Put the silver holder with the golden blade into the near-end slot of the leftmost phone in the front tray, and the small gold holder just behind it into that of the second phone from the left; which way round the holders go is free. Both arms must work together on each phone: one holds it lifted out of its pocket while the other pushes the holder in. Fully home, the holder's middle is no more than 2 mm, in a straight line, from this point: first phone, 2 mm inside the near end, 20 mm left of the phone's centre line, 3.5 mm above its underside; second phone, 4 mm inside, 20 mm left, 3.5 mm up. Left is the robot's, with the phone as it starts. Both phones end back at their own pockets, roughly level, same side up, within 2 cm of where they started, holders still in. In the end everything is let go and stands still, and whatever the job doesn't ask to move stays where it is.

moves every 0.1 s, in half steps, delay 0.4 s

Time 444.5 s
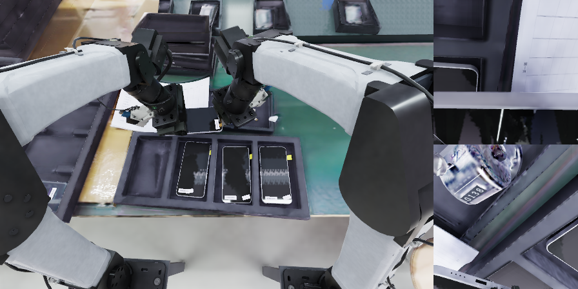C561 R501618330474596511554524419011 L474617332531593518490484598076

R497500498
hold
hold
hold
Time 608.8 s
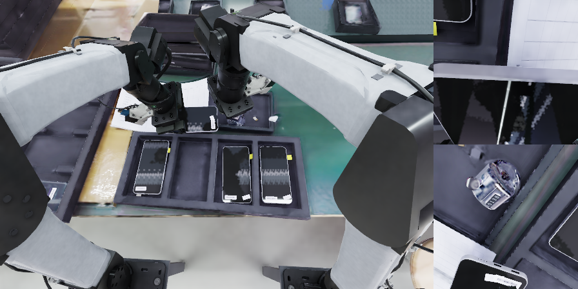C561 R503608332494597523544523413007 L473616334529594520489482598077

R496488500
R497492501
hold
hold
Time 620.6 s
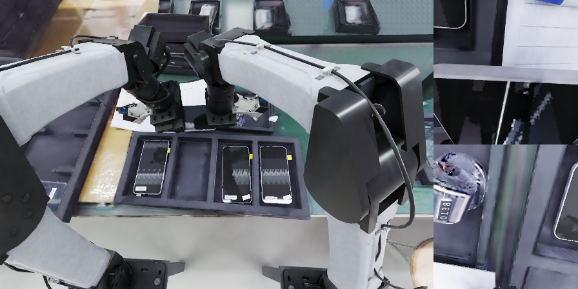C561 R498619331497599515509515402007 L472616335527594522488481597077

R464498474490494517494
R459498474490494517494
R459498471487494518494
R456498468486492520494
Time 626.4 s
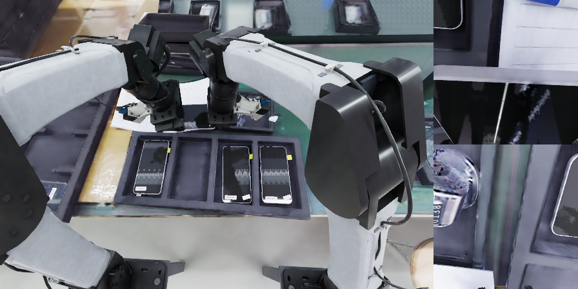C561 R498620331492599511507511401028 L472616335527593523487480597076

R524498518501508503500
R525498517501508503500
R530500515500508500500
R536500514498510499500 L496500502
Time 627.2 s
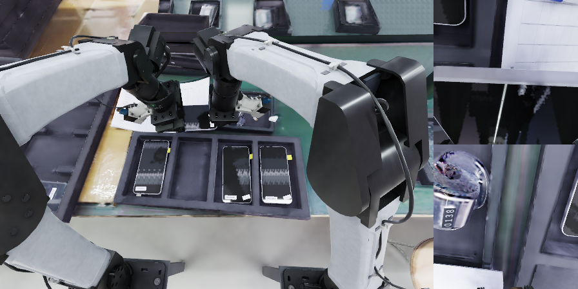C561 R499620334489599512504513401028 L473616335529593522487481597076

R536516509497506489500 L489502503501498505490
R537518508497506489500 L491502504
R537520508497506489500 L491502504
R537514508497506489472 L491500504
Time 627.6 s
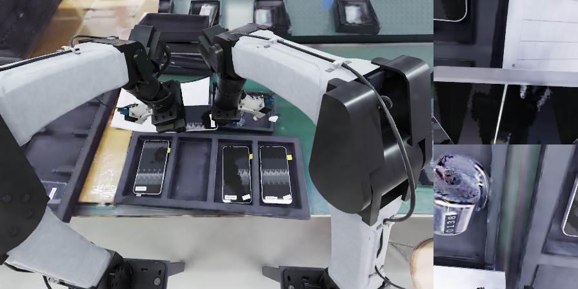C561 R499620334487599511502511401028 L473616335529593522487481597076

R536512505497506489472 L494500503
R538508510500506488491 L497502498
R537506512503506488493 L497502498
R537506512503506488493
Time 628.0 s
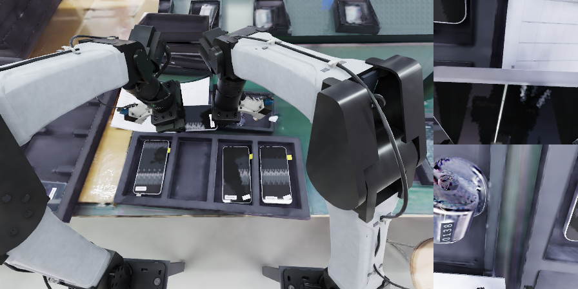C561 R499622334487599508502509400010 L472616336528593524487479597076

R537506512503506488493
R537506512503506488493
R535504511503506488493
R526502508502504492493
R500500493 L502498508
R486500488 L502498508
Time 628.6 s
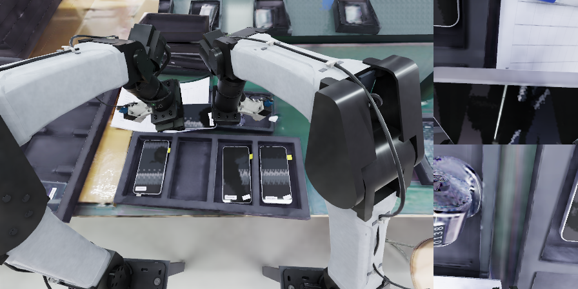C561 R501623334489599508501509400009 L472616335527594522487481597076

R486500488 L501498505
R490500490 L501500503
R490500490 L501500503
R490500490
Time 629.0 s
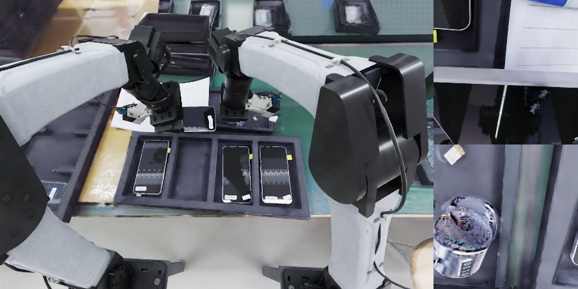C561 R506623337494599511498511401008 L472616334527594522488481597076

R492500491
R493500492
R497500494
R499500495
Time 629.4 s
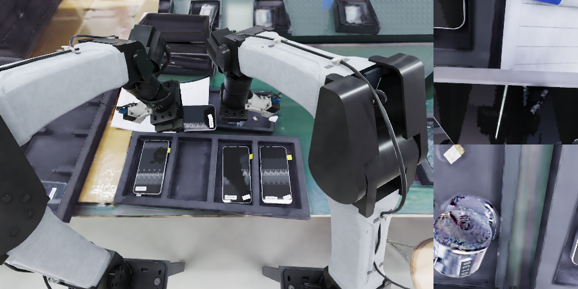C561 R506623337494599511499511401008 L472616335527594522488480597076

hold
hold
hold
hold
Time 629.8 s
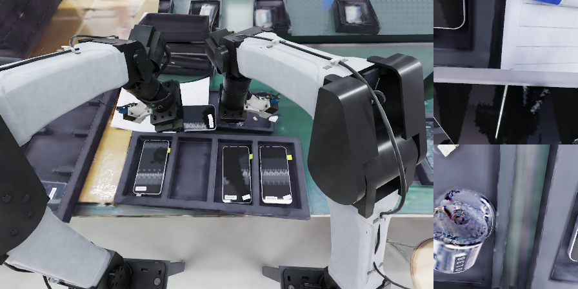C561 R505623336492599510499510400008 L472616335527594522488480597076

hold
R502496501
hold
R502496501
R502496501
R500496500
R500496500
R501494503
R499498502500500500521
R495500501499500502521
R499500506501500503515
R504500509501502503500
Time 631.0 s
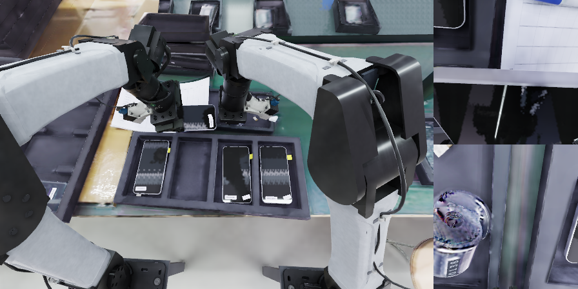C561 R505624335493599509499509400008 L472616335527594522488480597076

R508500509
R513500510500504500500
R515500511
R516500512502504501500
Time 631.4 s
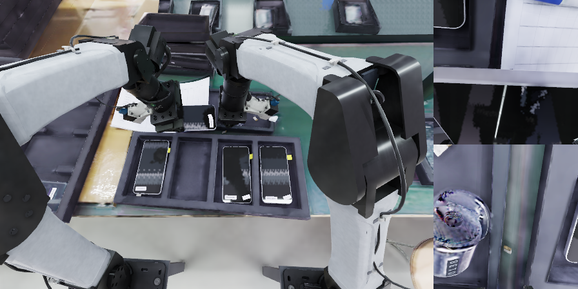C561 R505624335492599509499509400028 L472616335527594522488480597076

R515500513
R513500510
R511500509
R509500508
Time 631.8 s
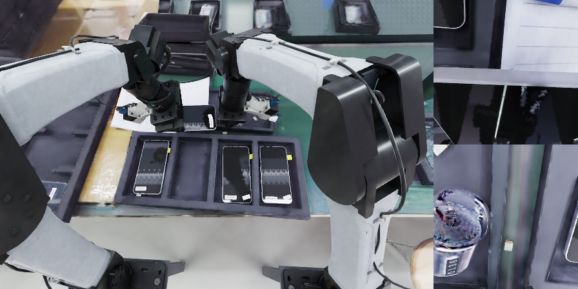C561 R505624335492599509499509400028 L472616335527594522488480597076

R509500508500504500472
R508500507500502500472
R504498505500502500492
R500498504
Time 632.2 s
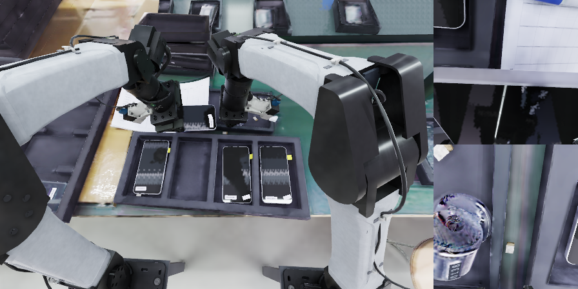C561 R506624336492599509498509400028 L472616335527594522488480597076

R500498504
R498498503
R497498505
R497498505
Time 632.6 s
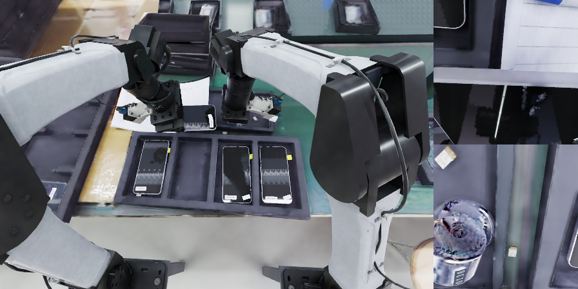C561 R507624336492599509497509400000 L472616335527594522488480597076

R497498505
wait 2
R500504500
R500504500
R500506500
R500504500
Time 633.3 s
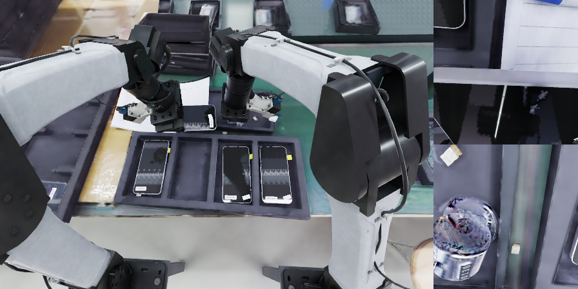C561 R506623337492599510497510401000 L472616335527594522488480597076

R501506498
R501506498
R501506498
R501506498
R501506498
R501506498
R501506498
R501504498
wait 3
R494500499500500504500
R489500496499498506500
R484500491496498507500
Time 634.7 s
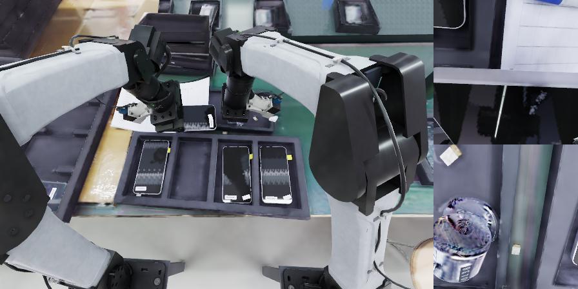C561 R506624337492599509497509400000 L472616335527594522488480597076

R483500490495498509500
R481500489495498509500
R481498489495496509500
R479498488495496509500
R478498490495496509500
R475498490496496511500
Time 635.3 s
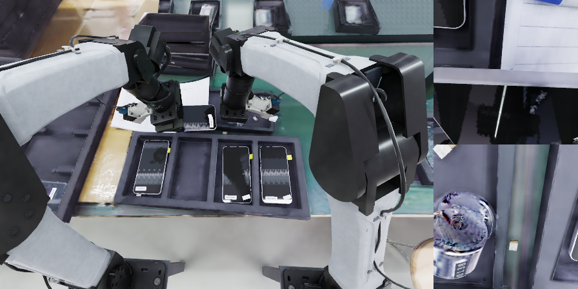C561 R505623336489599508497508400000 L472616335527594522488480597076

R477498491496496511500
R476496489496496511500
R476496489497496510500
R478496487495496509500
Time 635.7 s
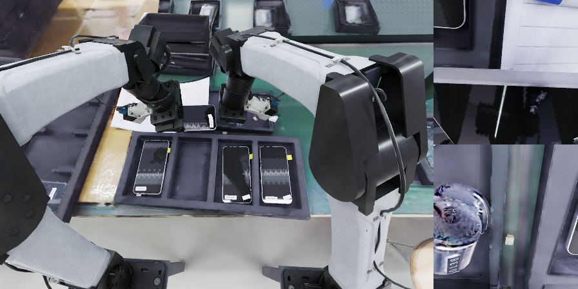C561 R503624336485599506498506400000 L472616335527594522488480597076

R479496488495496509500
R476494489497496510500
R475494490497496510500
R475494488496496511500
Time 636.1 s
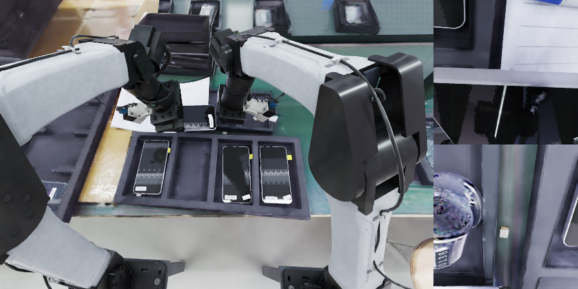C561 R501623335481598504498504400000 L472616335527594522488480597076

R473494487496496511500
R474494485496496511500
R474494485494494510500
R473494482494494510500
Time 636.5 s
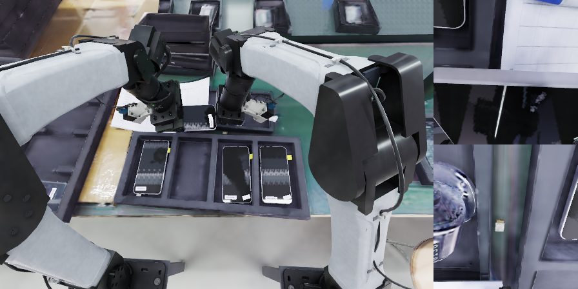C561 R500623334478597502498502400000 L472616335527594522488480597076

R471492486497494510500
R470492485497494510500
R466490483495494513500
R463490481494494515500
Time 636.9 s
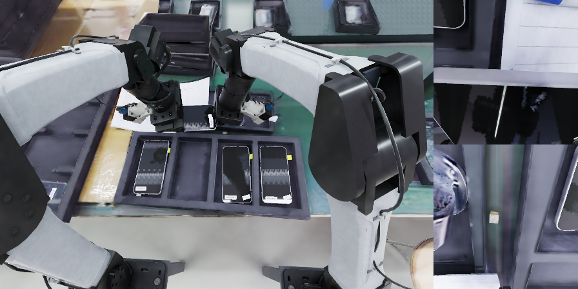C561 R498623333474596500499500400000 L472616335527594522488480597076

R459488479493492517500
R456486477493492519500
R457486478494492518500
R460486477493492517500
R461486475493492517500
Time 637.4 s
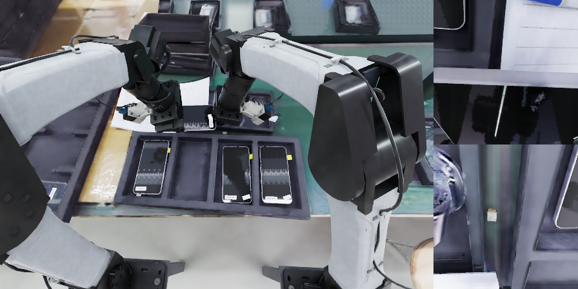C561 R498623333473596499499499400000 L472616335526594522488480597076

R459486479495492516500
R500500500500500500500
R500500500
hold
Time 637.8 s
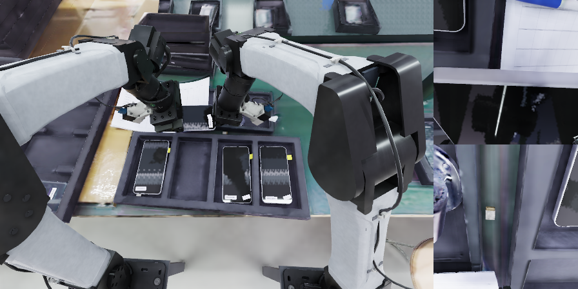C561 R497623332472596499499499400000 L472616335526594522488480597076

hold
R511502509504502493500
R523506516507504488500
R534502522510504483500
R540500523513506478500
R532478521516496477500
R523454516517486478500 L495500501
R516442516522474478500 L493500500
R508444514526464478500 L492500502
R504448509529458478500 L492500502
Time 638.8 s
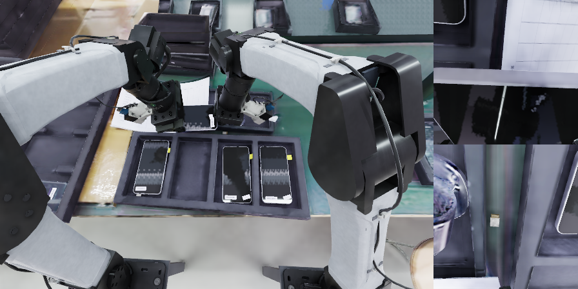C561 R500623333478598501498501400000 L473616335529593522488481597076

R504446509531456479500 L493500500
R506438510534454481500 L495500501
R507428511539454481500
R507424508538454483500
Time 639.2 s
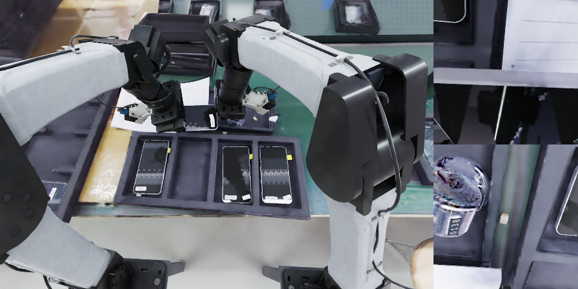C561 R500618334485599505512507401000 L473616335529593522488481597076

R509432505538454483500
R514456499528468484500
R518474497518480485500
R520482498511490488500
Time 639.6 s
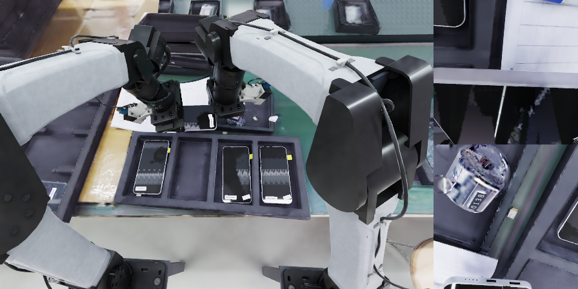C561 R499612335489598515534518408000 L472616335527594522487481597076

R519482499510494490500
R516482500509496492500
R514482499509498492500
R512482500507498495500
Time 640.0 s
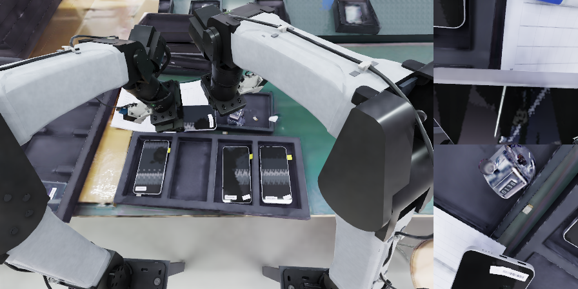C561 R498609335490597521546523415000 L472616335527594522487481597076

R507484500506500497500
R504492500
hold
hold
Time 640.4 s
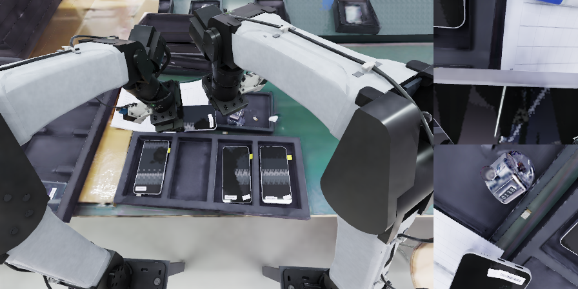C561 R500608335493597524548524416000 L472616335527594522487481597076

hold
hold
hold
hold
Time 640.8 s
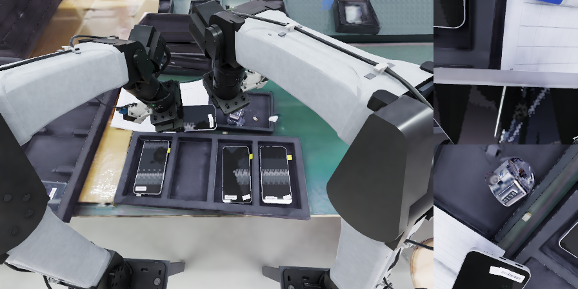C561 R501606335494596526549525416000 L472616335527594522487481597076

hold
L469498501
L441496503
L426494504
R499508497496490500526 L419490504
R499512495495478497526 L425488503504506498490
R498514492493472496516 L431486504505508496490
R498520492490468497500 L429482507506508497490
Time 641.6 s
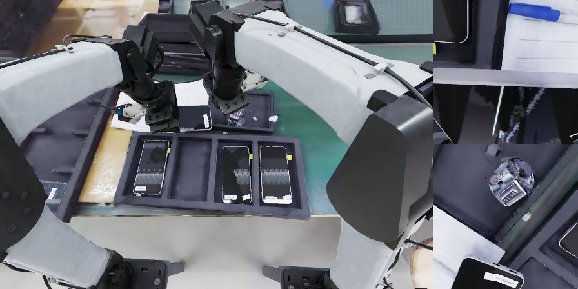C561 R501606335494596526549525416000 L464617335525594522485482597076

R499524490489464496500 L426482508506510497490
R499526490489466496500 L430486508506510497490
R501530491487464495500 L429492507505510496490
R501534491487466495500 L434500506502510497490
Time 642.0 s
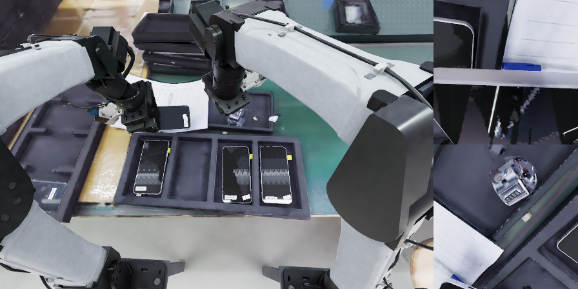C561 R500606334493597525557525422026 L451616335525594521484483597076

R500534493487468495500 L439504506500510496490
R500530496489476496500 L458504505502510497490
R500532496489470496500 L479504504502508497490
R499534495490462494500 L497502501502508497490
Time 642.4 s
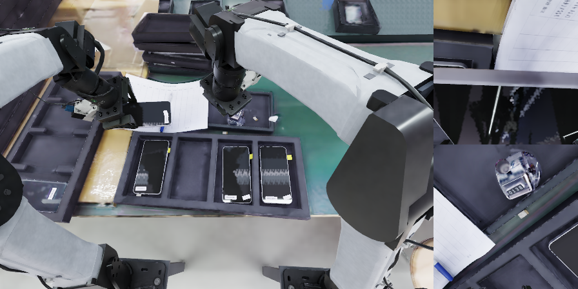C561 R500607332491597521570521432026 L438613336525594523484481597076

R500536493488456493500 L503504502500506496490
R501538491487452490500 L503504502500504496490
R501538491487450490500 L502504501500504496490
R499536495489450491500 L502504501499502495490
